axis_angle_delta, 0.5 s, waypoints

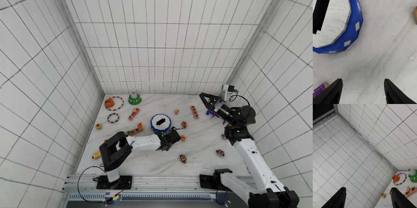R 299 -164 455, 61 75 25, 62 -26 -74, 62. L 244 6 69, 52 -6 -85, -55 -79 -28, 56. Camera -129 61 893, 65 0 -76, 0 -100 0

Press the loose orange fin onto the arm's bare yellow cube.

right position: 0.0 0.0 0.0; rotation: -0.06 0.80 0.60 0.1; gripper: 6.3
left position: 0.2 -8.8 0.2; rotation: -0.88 -0.36 0.30 18.3; gripper: 5.5
